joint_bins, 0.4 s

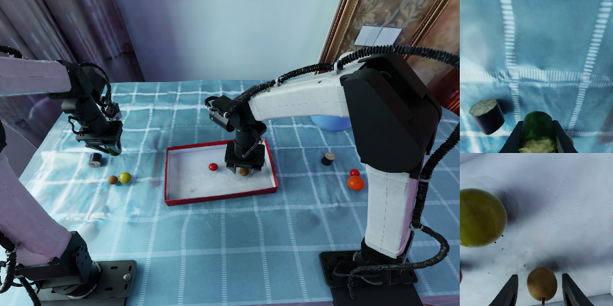R joints 44 117 81 -56 0 54, 263 -51 22, -2 -1 -100, -17 -98 2, 46. L joints 4 105 72 -55 0 4, 332 334 51, 2 0 -100, 0 -100 0, 30. Camera -73 9 551, 61 -3 -80, -4 -100 1

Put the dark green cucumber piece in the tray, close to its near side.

119 107 133 102 128 119 126 98 114 130 110 128 113 68
